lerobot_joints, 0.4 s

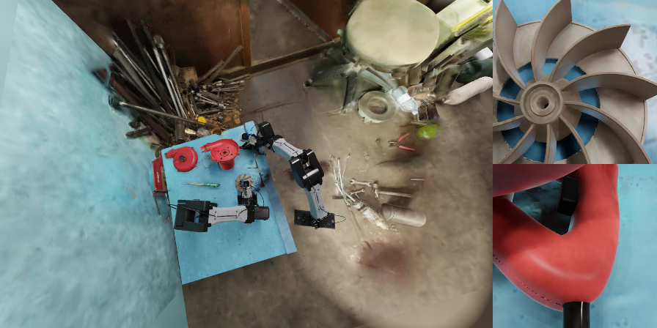R joints 34 139 96 -8 -52 -38, 379 98 34, -13 87 -48, 99 9 -11, 12. L joints -87 106 54 -44 -39 -97, 120 55 21, 63 11 -77, 14 -99 -2, 15. Camera 67 -5 885, 24 9 -97, 9 -99 -7
{"right_j1.pos": 34.4, "right_j2.pos": 138.9, "right_j3.pos": 95.6, "right_j4.pos": -8.2, "right_j5.pos": -52.1, "right_j6.pos": -37.5, "right_grip.pos": 13, "left_j1.pos": -87.0, "left_j2.pos": 105.7, "left_j3.pos": 54.3, "left_j4.pos": -44.3, "left_j5.pos": -39.4, "left_j6.pos": -97.0, "left_grip.pos": 16}

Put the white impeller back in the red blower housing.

{"right_j1.pos": 34.3, "right_j2.pos": 138.7, "right_j3.pos": 96.0, "right_j4.pos": -8.8, "right_j5.pos": -51.7, "right_j6.pos": -37.4, "right_grip.pos": 0, "left_j1.pos": -85.9, "left_j2.pos": 103.5, "left_j3.pos": 59.5, "left_j4.pos": -48.2, "left_j5.pos": -38.7, "left_j6.pos": -97.5, "left_grip.pos": 15}
